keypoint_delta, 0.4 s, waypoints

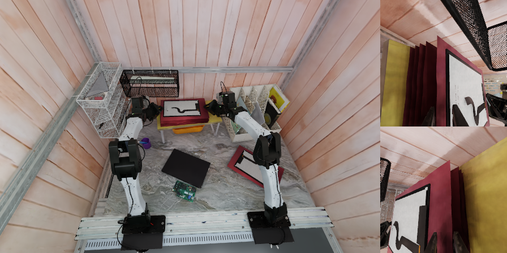R 114 689 709, -66 47 59, 61 79 6, 18. L -166 678 677, 53 44 73, 58 -81 7, 19. Camera 896, 1 78 63, 100 -2 0

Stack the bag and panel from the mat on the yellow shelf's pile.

R501494497496491501508505503 L499500499506495499499507497
